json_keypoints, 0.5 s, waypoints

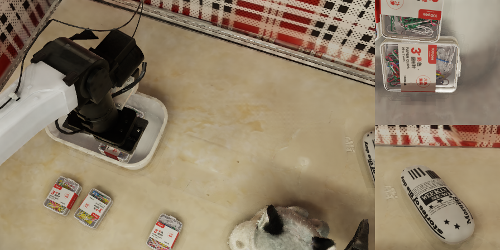R 378 -303 110, 98 -4 -22, -3 -100 5, 90. L 376 227 120, 2 0 -100, -3 -100 0, 85. Camera 169 -13 787, 38 16 -91, 36 -93 -1
{"right": {"points": [261.0, -298.3, 135.9, 379.7, -247.9, 107.4, 376.4, -358.1, 112.4]}, "left": {"points": [373.8, 226.9, 240.3, 374.2, 174.7, 120.2, 377.4, 279.2, 120.3]}}

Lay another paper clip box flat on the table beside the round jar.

{"right": {"points": [261.1, -298.3, 136.1, 379.7, -247.8, 107.6, 376.5, -358.0, 112.6]}, "left": {"points": [386.4, 234.7, 245.4, 387.2, 183.7, 124.8, 390.8, 288.7, 126.1]}}
